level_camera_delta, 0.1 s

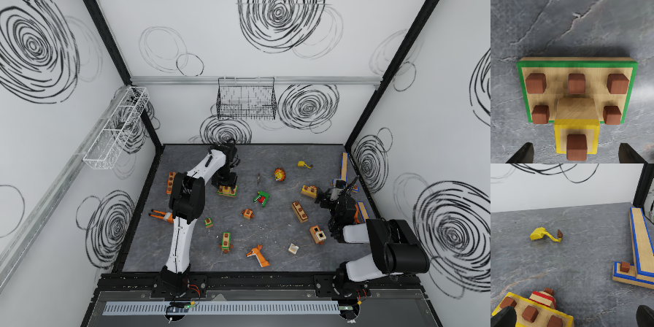R 389 789 495, 8 28 96, 100 3 -9, 92. L -90 824 528, -1 100 -3, 98 0 -20, 64. Camera 886, 0 77 64, 100 -1 0

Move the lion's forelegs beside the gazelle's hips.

L501502506503499499499
